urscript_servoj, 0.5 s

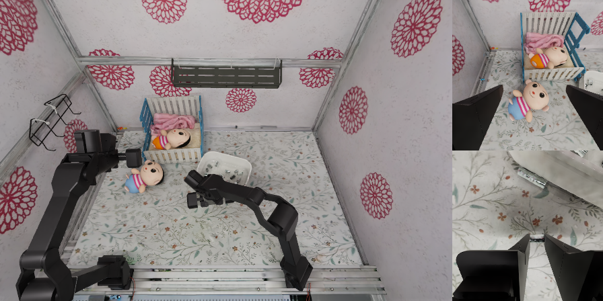R joints 52 113 80 -43 12 42, 285 -2 35, 29 5 -95, 14 -99 0, 15. L joints 0 69 75 -45 1 0, 348 303 287, 77 -1 -63, -1 -100 1, 86. Camera -126 -65 881, 63 0 -77, -1 -100 0
servoj([0.9000, 1.9748, 1.3917, -0.7581, 0.2042, 0.7340]) # right
rq_move(210) # right
servoj([-0.0011, 1.2003, 1.3057, -0.7879, 0.0135, -0.0021]) # left
rq_move(0) # left

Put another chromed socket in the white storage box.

servoj([0.8660, 2.0116, 1.5111, -0.8479, 0.1815, 0.7355]) # right
rq_move(255) # right
